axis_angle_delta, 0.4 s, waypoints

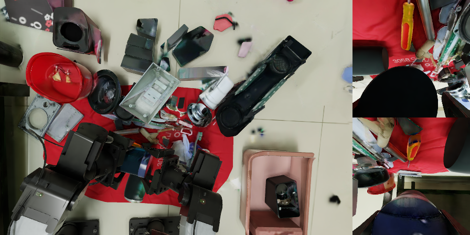R 294 -124 142, 25 77 -59, -96 26 -7, 77. L 315 -73 148, -7 -45 -89, 96 -27 7, 92. Camera 464 -167 693, -7 -9 -99, 1 -100 9

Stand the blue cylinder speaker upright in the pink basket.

right position: 0.2 -4.6 1.6; rotation: -0.88 -0.45 0.13 10.0; gripper: 5.5
left position: -0.1 5.1 6.1; rotation: 0.33 -0.68 -0.66 13.1; gripper: 9.2
